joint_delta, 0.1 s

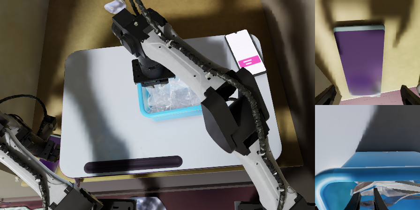R joints 42 132 122 -80 0 33, 332 71 95, 0 0 -100, 15 -99 0, 21. L joints 50 152 70 -8 0 65, 220 495 -230, -1 -1 -100, -26 -96 1, 93. Camera -37 -19 862, 37 10 -92, 3 -99 -10

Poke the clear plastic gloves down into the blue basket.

R493507495512497493499 L500500500500500500501
